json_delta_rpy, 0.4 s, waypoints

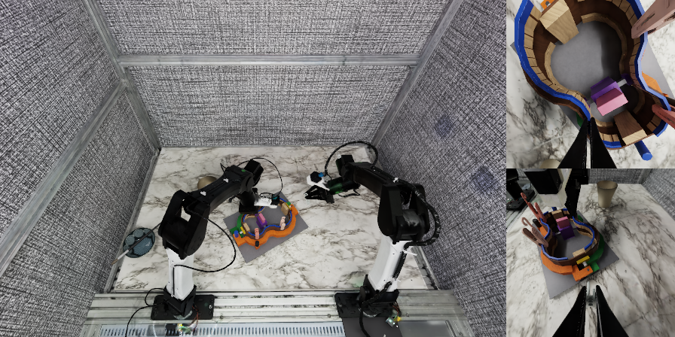R 371 -153 107, 2 82 -57, 100 -1 1, 11. L 321 68 77, 2 -24 -97, -100 8 -4, 3. Camera -127 75 880, 64 -1 -77, -1 -100 0

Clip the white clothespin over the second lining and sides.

{"right": {"position": {"x": -1.4, "y": -0.4, "z": -0.5}, "rotation": {"roll": 0.0, "pitch": 0.3, "yaw": 0.0}, "grip": 0.00}, "left": {"position": {"x": -5.1, "y": 3.9, "z": 3.4}, "rotation": {"roll": -0.7, "pitch": -0.3, "yaw": 2.5}, "grip": 0.00}}
